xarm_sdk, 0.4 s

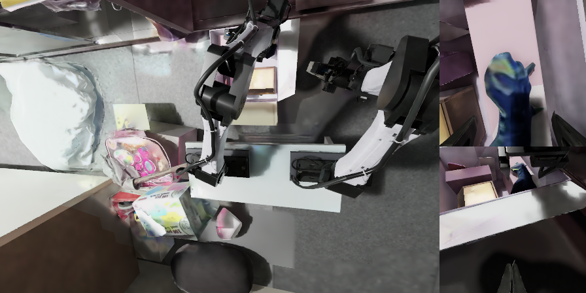R 293 -118 141, 29 79 -54, 94 -35 -1, 0. L 400 78 111, 6 35 -93, 98 -22 -2, 80. Camera 266 -65 987, -27 31 -91, -6 -95 -30
right.set_servo_cartesian([293.2, -117.9, 141.4, -179.3, -57.5, 68.9])
right.set_gripper_position(0)
left.set_servo_cartesian([400.3, 77.9, 111.0, -179.1, -21.1, 77.2])
left.set_gripper_position(736)

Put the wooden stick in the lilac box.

right.set_servo_cartesian([293.0, -117.8, 141.7, -179.2, -57.5, 68.9])
left.set_servo_cartesian([402.4, 78.4, 141.9, -178.9, -21.1, 77.2])
left.set_gripper_position(792)
